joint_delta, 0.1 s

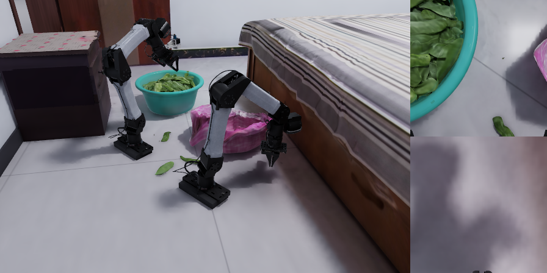R joints -25 99 63 -55 1 -55, 264 -355 54, -2 0 -100, 49 -87 -1, 5. L joints 12 76 98 -83 6 12, 280 270 328, 50 0 -86, -3 -100 -2, 95. Camera -697 -878 797, 63 59 -50, 68 -73 0

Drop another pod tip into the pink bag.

R490485505485493501498
